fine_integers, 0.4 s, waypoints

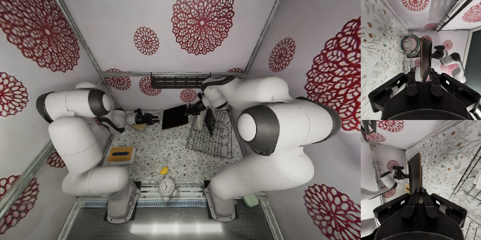R 459 -110 268, 0 76 -65, 0 -65 -76, 5. L 460 127 203, 0 -100 -1, 0 -1 100, 34. Camera -127 -51 896, 64 -1 -77, -1 -100 0
45878,-11000,26757,-22839,16,28,466,46007,12717,20254,15785,9,12,3449

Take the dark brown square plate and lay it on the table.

45844,-10973,26865,-22812,22,48,0,45971,9830,20238,15780,14,16,3490
